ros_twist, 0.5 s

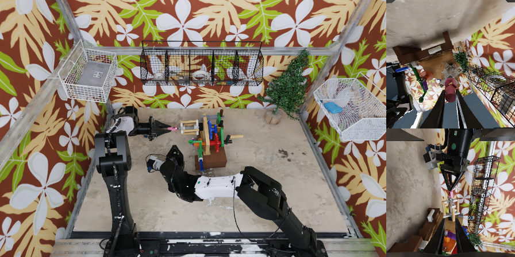R 361 159 157, 99 9 -14, 15 -3 99, 18. L 488 197 143, 16 -96 -21, 94 9 32, 16. Camera -125 85 874, 64 -1 -77, -1 -100 0

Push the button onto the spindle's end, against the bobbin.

right_twist: {linear: {x: 0.000, y: 0.000, z: 0.000}, angular: {x: 0.00, y: 0.00, z: 0.00}}
right_gripper: {position: 0.018}
left_twist: {linear: {x: 0.002, y: -0.009, z: -0.002}, angular: {x: 0.00, y: 0.00, z: 0.00}}
left_gripper: {position: 0.000}
